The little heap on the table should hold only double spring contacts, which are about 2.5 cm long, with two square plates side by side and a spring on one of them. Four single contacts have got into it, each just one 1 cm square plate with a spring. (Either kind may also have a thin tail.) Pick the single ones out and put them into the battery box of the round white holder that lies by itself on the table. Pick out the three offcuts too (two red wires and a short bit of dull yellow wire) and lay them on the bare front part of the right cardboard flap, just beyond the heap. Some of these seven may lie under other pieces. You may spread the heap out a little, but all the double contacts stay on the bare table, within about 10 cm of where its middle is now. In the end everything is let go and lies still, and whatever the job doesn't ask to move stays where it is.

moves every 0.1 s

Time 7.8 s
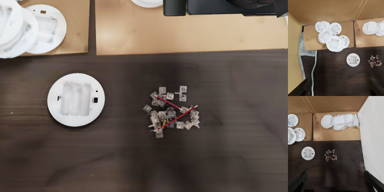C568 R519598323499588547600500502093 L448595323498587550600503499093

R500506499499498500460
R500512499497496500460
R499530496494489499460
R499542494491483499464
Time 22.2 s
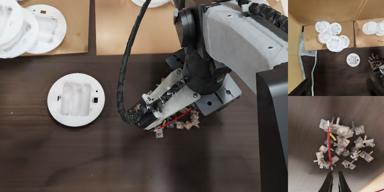C568 R519670321499600502448498585012 L448595323498587550600503499093

R501510497
R501510496
R501508496
R501505498
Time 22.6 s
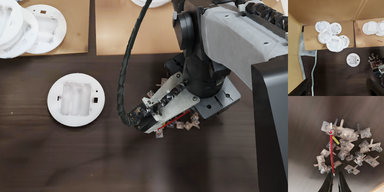C568 R520672320500600500448500585012 L448595323498587550600503499093

hold
hold
hold
R500501500500500500489
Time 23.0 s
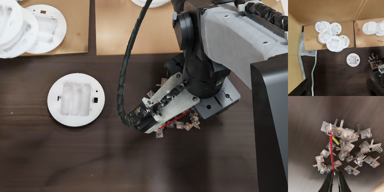C568 R520673320500600500448500585007 L448595323498587550600503499093

R500502499500500500489
R500498499
R500494499
R500483499
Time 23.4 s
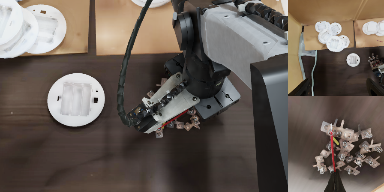C568 R520673320500600500448500585002 L448595323498587550600503499093

R500472499
R500473500
R500477501
R500485499
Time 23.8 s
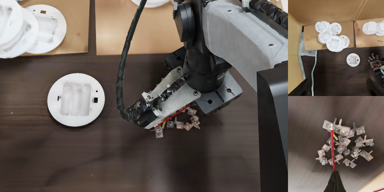C568 R520669320500600499448501585002 L448595323498587550600503499093

R500488498
R500489500
R500489501
R500490502
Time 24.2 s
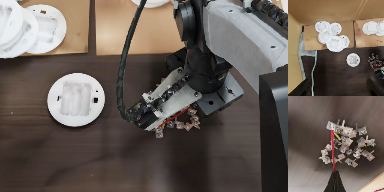C568 R520667320500600499448501585002 L448595323498587550600503499093

R500492503
R500496501
hold
hold
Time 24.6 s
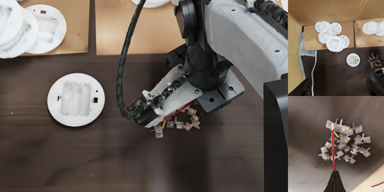C568 R520666320500600500448500585002 L448595323498587550600503499093

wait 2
R496500512500505500500
R491499524500511500500
R481500550500523500500
R473504567498533500500
